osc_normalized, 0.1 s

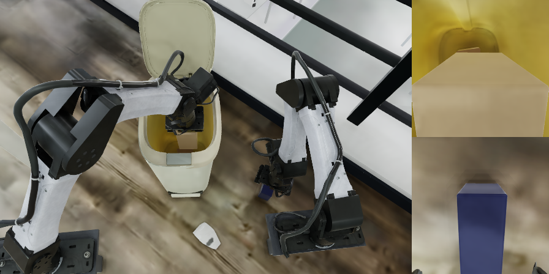R 210 -307 100, 12 -7 -99, -47 -88 1, 77. L 333 -18 340, 24 -8 -97, -8 -99 6, 51. Camera -75 1 1088, 44 -9 -89, -10 -99 5

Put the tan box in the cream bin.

[0.002, -0.004, -0.034, 0.000, 0.000, 0.000, -0.67, -0.004, 0.003, -0.092, 0.009, 0.004, -0.001, 0.12]
